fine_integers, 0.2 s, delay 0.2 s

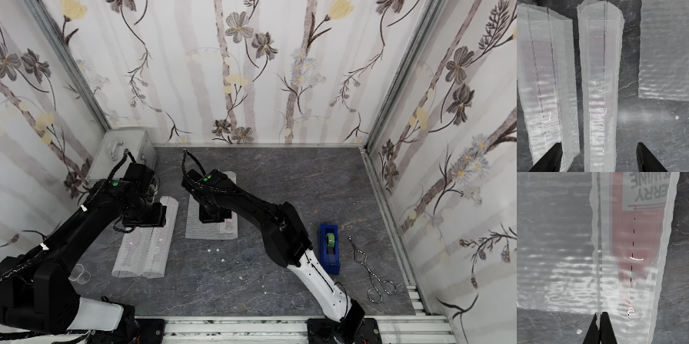R 331 72 68, 15 0 -99, 7 -100 1, 3. L 284 268 134, 21 0 -98, 1 -100 0, 68. Camera -125 -56 883, 63 -1 -77, 0 -100 1
33138,7198,6774,31269,1184,2378,252,28369,26757,13383,31216,210,3330,6752

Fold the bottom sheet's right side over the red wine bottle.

34013,7412,6752,31282,874,3079,35,28355,26759,13363,31224,209,3308,6675
